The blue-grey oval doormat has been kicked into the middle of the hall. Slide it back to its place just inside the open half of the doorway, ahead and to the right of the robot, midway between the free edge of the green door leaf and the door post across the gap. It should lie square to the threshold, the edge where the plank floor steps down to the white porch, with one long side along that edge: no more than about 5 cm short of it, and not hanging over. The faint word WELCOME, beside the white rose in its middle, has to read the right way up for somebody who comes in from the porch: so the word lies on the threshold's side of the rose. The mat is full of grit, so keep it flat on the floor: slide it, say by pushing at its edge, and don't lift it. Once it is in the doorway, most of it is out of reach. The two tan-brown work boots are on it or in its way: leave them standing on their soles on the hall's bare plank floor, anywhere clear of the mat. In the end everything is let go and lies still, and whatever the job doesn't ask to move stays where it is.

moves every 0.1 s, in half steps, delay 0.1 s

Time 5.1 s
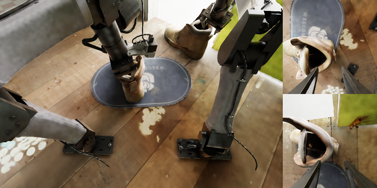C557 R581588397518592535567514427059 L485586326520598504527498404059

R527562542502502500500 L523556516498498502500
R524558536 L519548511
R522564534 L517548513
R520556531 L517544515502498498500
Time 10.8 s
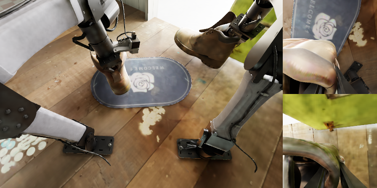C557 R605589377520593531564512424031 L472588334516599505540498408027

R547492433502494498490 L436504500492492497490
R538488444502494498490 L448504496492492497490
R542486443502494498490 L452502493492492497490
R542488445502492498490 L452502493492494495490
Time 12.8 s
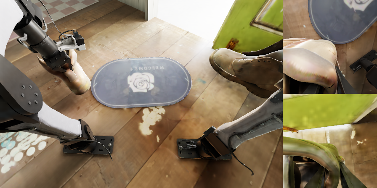C557 R643588329528591530563506422031 L424590337511599507565498424027

R526512440499488512490 L447496516501492488490
R520512449499490514490 L459498515501492488490
R522516449497490516490 L459498515501492488490
R524524449499488518490 L455496517501494488490
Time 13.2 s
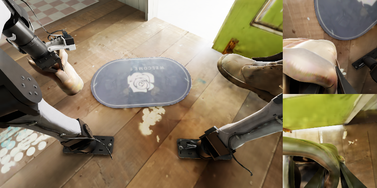C557 R650586320532590530563504423031 L415590336510599507569498428027

R528534442498490522490 L443498518503492486490
R516538449496492524490 L457498517503492486490
R514540449496492524490 L463506515503492486490
R511540451498490526490 L467512518503494486490
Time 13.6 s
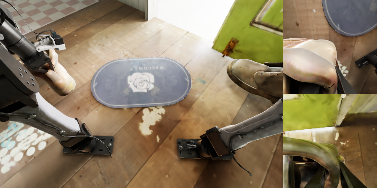C557 R658585311534589530563502423031 L405590336509599507573498432027

R514542449498488526490 L461516519505492486490
R509544451498492526490 L462514521505492486490
R494558468500492526490 L478520525507494488490
R477568486502490528490 L492522532509498491490
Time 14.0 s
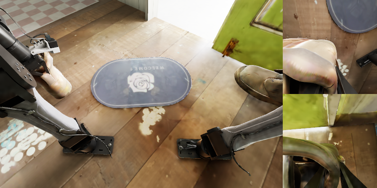C557 R665586303535589528564499423031 L400593335511599505576495435027

R472574500502490528490 L500526530511500491490
R472580500504492530490 L502532526509500489490
R472580498502494530490 L507534521505500486490
R474576498504494528490 L509530519505500486490
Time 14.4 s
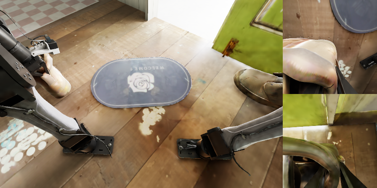C557 R665589302534590528565499424031 L398596336509599507575497434027

R474576498504496528490 L509528521507498486490
R474576498504496528490 L509530521507498486490
R472574498504496528490 L509528521507498486490
R472570498504496528490 L509524521507498486490
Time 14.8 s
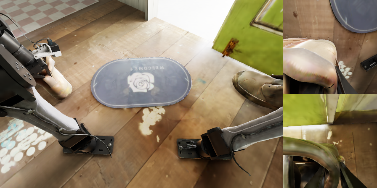C557 R666592302534590529565499424031 L398599336510599506575497434027

R470564498504496528528 L509518521507498486533
R470560498504496528528 L509516519507498486533
R470558496502496528524 L513514515505498486526
R465566488494496530500 L522516504499498482500
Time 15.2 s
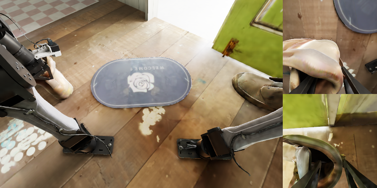C557 R667592303535588533566502425058 L396599339506599511575502434058

R463568483490498531500 L526520498496496478500
R463568481490498531500 L526522498496496478500
R463566483488498531500 L526520498496496478500
R459558487490496529500 L526520498495498480500
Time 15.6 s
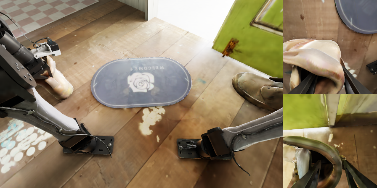C557 R668594303534588534566504425058 L396599339506599512575503434058

R459546491490496525500 L522520496493498481500
R458538493491496521500 L516518495493498485500
R458536493491496521500 L511514493493498489500
R458536493491496521500 L506508494496498494500
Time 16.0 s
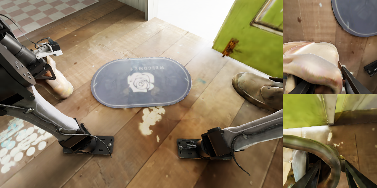C557 R668595302533588534565505424058 L398600339513599511575498434058

R458534493493496522500
R458534493493498522500
R458534495493498522500
R458532495493498522500
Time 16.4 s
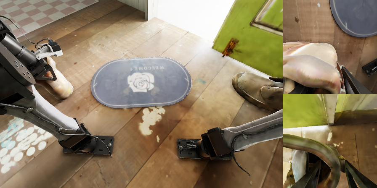C557 R668596302533588534566504425058 L399601339515598511575496434058

R458534495493498522500
R458532495493498522500
R458530495493498522500
R458530495494498522500
R458530497494498522500
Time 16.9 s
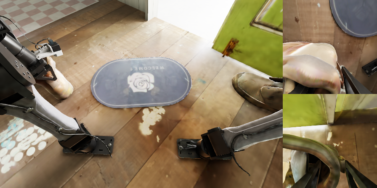C557 R668596301532589533566504425058 L399601339515598511575496434058

R460528497494498522500
R460528497494498522500
R460526497495498520500
R460524499497498520500
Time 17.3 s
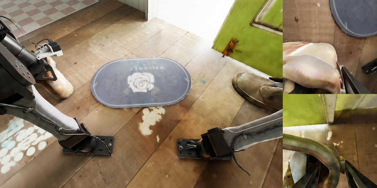C557 R668597301532589532566504425058 L399601339515598510575495434058

R462524499497498520500
R460524499497498520500
R470492494497498520500 L492462495507500509500
R479460489497498520500 L489422491515500513500
R475424478497498518500 L489388487525500520500
R482386471500500506500 L495356486534500526500
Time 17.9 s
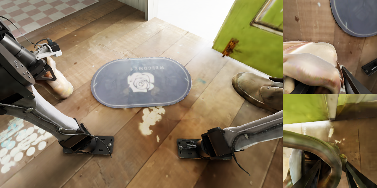C557 R666596301524592531566508425058 L398599339514598512576497435058

R455388483502494500500 L519370485533498514500
R432410493504492500500 L535402486530494500500
R416434504504488502500 L543436489525492486500
R407430518506484494492 L549454491523490480500
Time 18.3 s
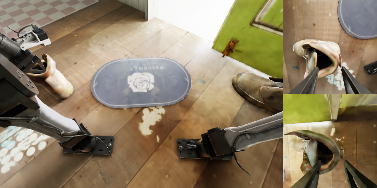C557 R662586300520593531568510427058 L397586338506596527578512439058

R404426529509482487492 L557458492524488478500
R403432541509478485500 L563460492526486478500
R432442533509484485500 L553462494521490483500
R440450534509484485495 L548462497523488484500
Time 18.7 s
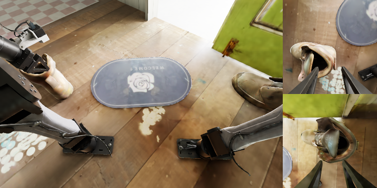C557 R648581304516592535574511434051 L402584338514593535583508445058

R437458538509484487495 L548464501525486484500
R425458547509480487500 L552464500527484482500
R445450538509486483500 L540462503525488488500
R449450541511484481494 L538458507527488488500
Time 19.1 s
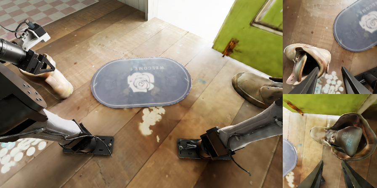C557 R637580310512592537580513442047 L408584337520589541587503451058

R449456545513482483494 L539462509529488486500
R438462558513476483500 L546462505531486482500
R457460545513482483500 L538460505527490488500
R461460547515482481493 L537456509529488488500
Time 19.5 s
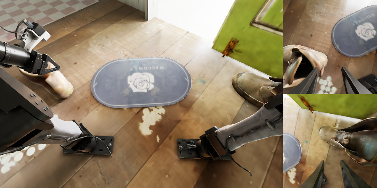C557 R627579317507592539586514452041 L413583337524583550591499458058

R460462551517480481493 L539458509529488486500
R448466563517476481500 L546462507531486484500
R460462551517482481500 L537460509527490488500
R461462547517482481494 L527460510522496494500
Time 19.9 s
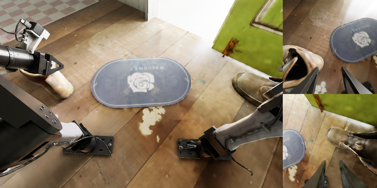C557 R619580325502591542592514464035 L418582337526577558594495465058

R457466549519482481494 L517462511518500499500
R444470556519478483500 L516468507514502501500
R457466545519484483500 L516470505514502503500
R459466543521484483493 L516472503512504503500
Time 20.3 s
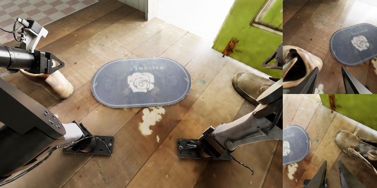C557 R609581332498590544596513477029 L419581338526574562594493468058

R453470543523484486492 L512474501512502503500
R438474550523478488500 L510484503508504503500
R455468541523484488500 L506490502
R455468539523484488494 L502496502
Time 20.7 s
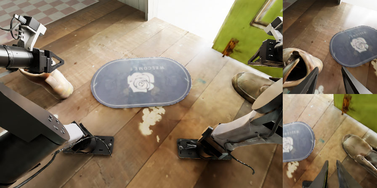C557 R600583338493589545599513490022 L420577338526571565594496467058

R449472541525484488493
R431478545525478490500
R451472537525484490500
R453470535525486492495
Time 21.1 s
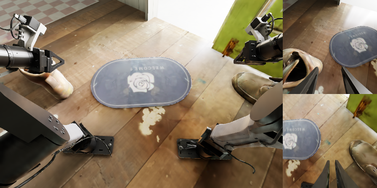C557 R589586342487588546599513504015 L420577338526571565594496467058

R447472536527484492495
R429478537526478494500
R448472532524484494500
R452470531526486494500
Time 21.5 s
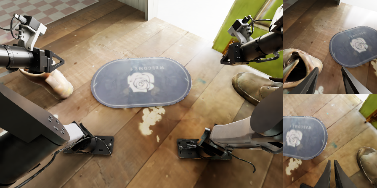C557 R578589345481587546598513517011 L420577338526571565594496467058

R446474532528484496500
R426480531528478496500
R446472528526484498500
R448470528528486498490
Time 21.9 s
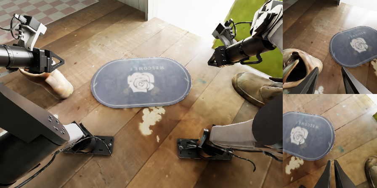C557 R567592347475586545595512530011 L420577338526571565594496467058

R442472528528484498490
R424480525528478500500
R444472524526484500500
R446472524528486502500
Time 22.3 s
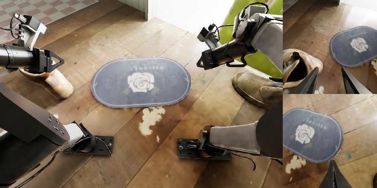C557 R556596348468584544590512542000 L420577338526571565594496466058

R440472522528484502500
R421480519528478504500
R440472520528486504500
R444470520528486506500
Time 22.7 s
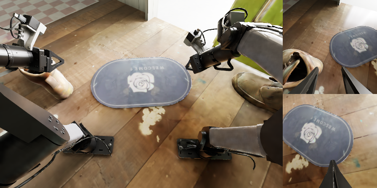C557 R546599348462583541584511554000 L420577338526571565594497466058

R439470518530484506500
R421476513530478508500
R439472514528486508500
R441470514528486508500
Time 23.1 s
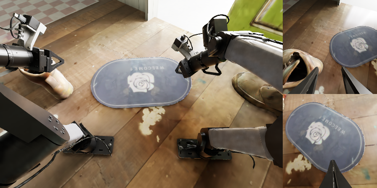C557 R535603346457582538576511564000 L420577338526571565594497466058

R435468514527484510500
R417474506527478510500
R439470512525486510500
R439472510525488512500
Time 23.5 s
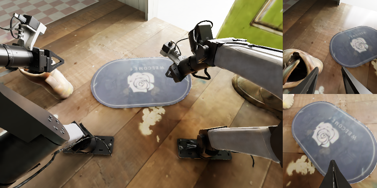C557 R525606343451580534567510574000 L420577338526571565594496466058

R433476505525486514500
R418482496523480514500
R437474506523486514500
R439474508523488516500
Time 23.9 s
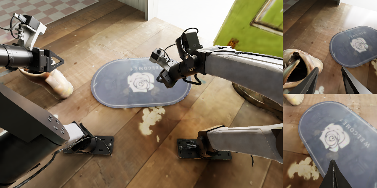C557 R514609339446579530558508581000 L420577338526571565594496466058

R434480501521486515500
R419488488519480515500
R434482497517486515500
R438482496517486515500
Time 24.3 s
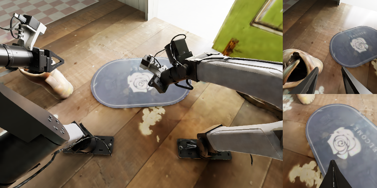C557 R505612334441577526547507588000 L420577338526571565594496466058

R434480491517484517500
R421486477517478517500
R437482488515486517500
R439480486515486519500
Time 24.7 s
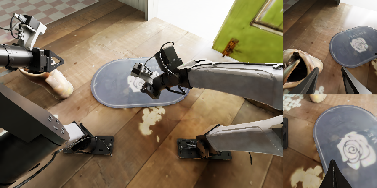C557 R496615328437575519536506593000 L420577338526571565594496466058

R437478482517486521500
R426482465515480521500
R439478478513486519500
R439474480513486521500
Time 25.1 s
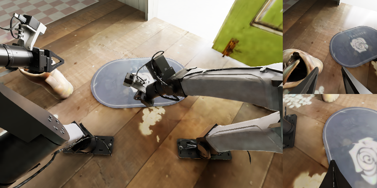C557 R489618320433574513525506597000 L420577338526571565594496466058

R438476476513484521500
R429482457513480521500
R442478472511486521500
R443486480510488523500
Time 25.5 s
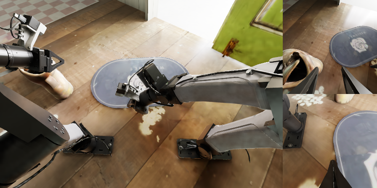C557 R482621312431572505512505599000 L420577338526571565594496466058

R441492486510490523500
R449490490511492521500
R458494503511496521500
R466492526510502523500
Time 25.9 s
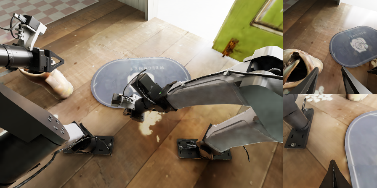C557 R477627306430571499504505600000 L420577338526571565594496466058

R470492528511504521500
R472490528509504521500
R472480532511502521500
R472476532511502521500
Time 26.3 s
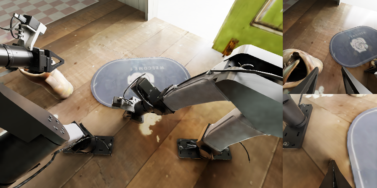C557 R476632306429570499504505600000 L420577338526571565594496466058

R480484531509504517500
R484488529509504513500
R488492525507504511500
R492496524507506509500
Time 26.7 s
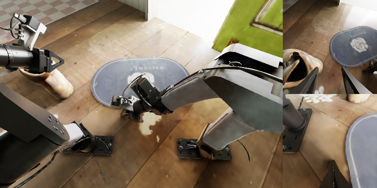C557 R474631308425567499503504600000 L420577338526571565594496466058

R496500522506506506500
R499506520506506504500
R501510518504506502500
R505510516504506500500
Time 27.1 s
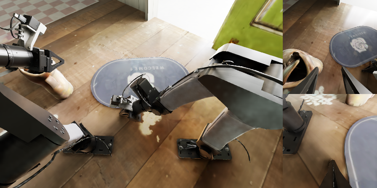C557 R472631308423564500502503600000 L420577338526571565594496466058

R509510515502508498500
R511510515502508496500
R511510515502508496500
R511510515502508496500
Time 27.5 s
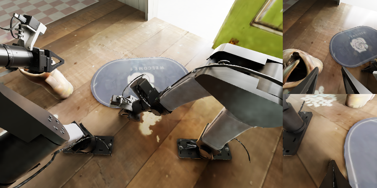C557 R472631309422563500501502600000 L420577338526571565594496466058

R511510515502508496500
R511510515502508496500
R511510515502508496500
R512510525502508496500
R511510537502508496500
R513512547502508496500
R512510555502510494500
R514512563505512492500
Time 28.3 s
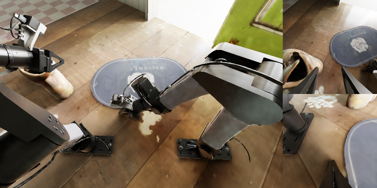C557 R472631309421561497499504600000 L420577338526571565594496466058

R514512565507512490500
R514510565507512490500
R514510565507512490500
R516512563505512490500
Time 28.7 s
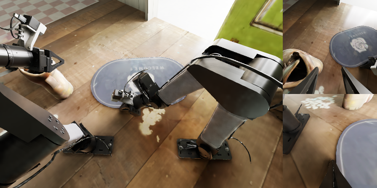C557 R472631315420560497499504600000 L420577338526571565594496466058

R516512565505512488500
R517514575507514488500
R518514585511518487500
R517514595515522487500
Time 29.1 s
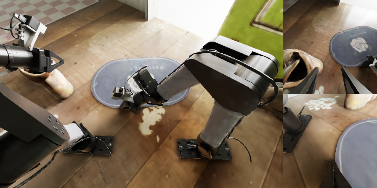C557 R472631315420559489494510599000 L420577338526571565594496466058

R519514606519524485500
R521514610521528485500
R522516614523530484500
R524516612523530484500
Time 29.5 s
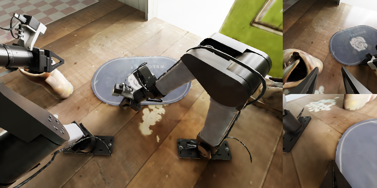C557 R471631319419558487493512599000 L420577338526571565594496466058

R524516614521532483500
R526516618521532483500
R528516618521532481500
R530516618523532482500
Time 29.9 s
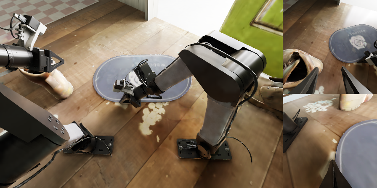C557 R471631324419557488494512599000 L420577338526571565594496466058

R530516616523532482500
R532518612521532481500
R532516612521532481500
R534516615519532481500
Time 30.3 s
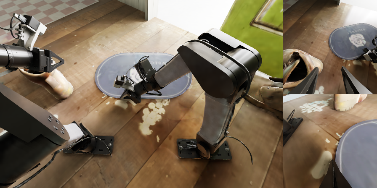C557 R472631329419557491497511599000 L420577338526571565594496466058

R534516617519534481500
R534518615519532481500
R536518613521532479500
R536518613521532479500
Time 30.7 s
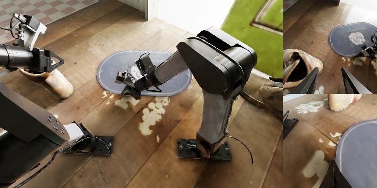C557 R472631335419558493500512599000 L420577338526571565594496466058

R538518615521532479500
R540518615519532479500
R542518615519532479500
R542518613519532479500
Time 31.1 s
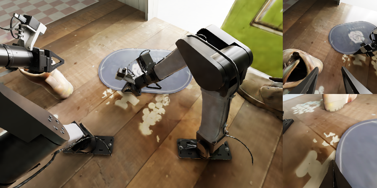C557 R472631340419558495502511599000 L420577338526571565594496466058

R542518611519532479500
R544518611519532481500
R544518611519532481500
R546518611517532481500
